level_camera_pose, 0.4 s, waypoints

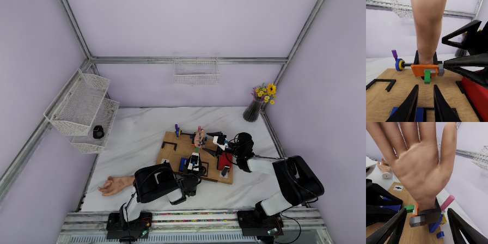R 133 705 448, -92 10 37, 31 -37 88, 74. L 76 764 399, 20 1 98, 98 -2 -20, 29. Camera 883, 1 77 63, 100 -1 0
R533676362408510537531463588074 L519691350520501598598498480029

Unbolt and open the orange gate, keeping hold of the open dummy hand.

R533676362408510537531463588073 L519691350521502598598498479028
